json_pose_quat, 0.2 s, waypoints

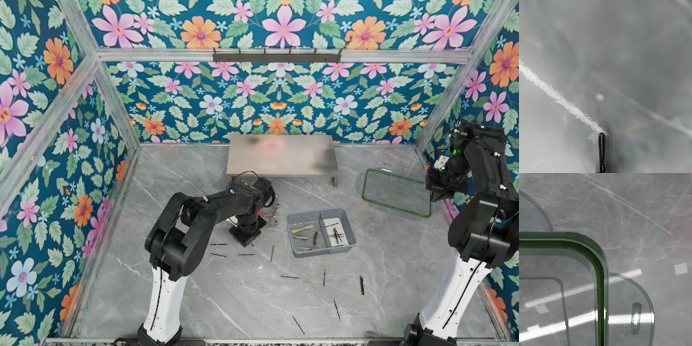R 384 -441 155, -3 1 -100, -34 -94 0, 1. L 317 104 14, -1 0 -100, 71 -70 -1, 1. Camera -117 69 886, 63 0 -78, 0 -100 0
{"right": {"position": [0.384, -0.441, 0.155], "rotation": [0.001, -0.985, 0.172, 0.013], "gripper": 0.001}, "left": {"position": [0.317, 0.104, 0.014], "rotation": [0.003, -0.922, -0.387, 0.006], "gripper": 0.001}}

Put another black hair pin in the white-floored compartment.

{"right": {"gripper": 0.000}, "left": {"position": [0.318, 0.096, 0.062], "rotation": [-0.009, -0.964, -0.266, -0.010], "gripper": 0.000}}
